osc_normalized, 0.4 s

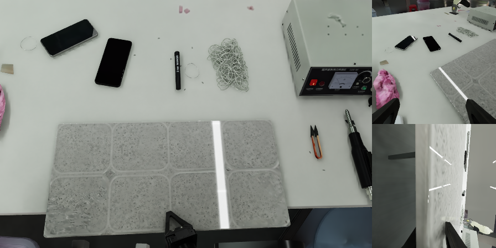R 149 -19 5, 85 34 -40, 41 3 91, 27. L 243 375 211, 77 -52 -38, -55 -84 3, 87. Camera -2 2 856, 44 -7 -90, -3 -100 6

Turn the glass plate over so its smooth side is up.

[-0.054, 0.027, 0.295, -0.021, 0.053, 0.094, 1.00, 0.000, 0.000, 0.000, -0.001, 0.001, 0.001, -0.92]
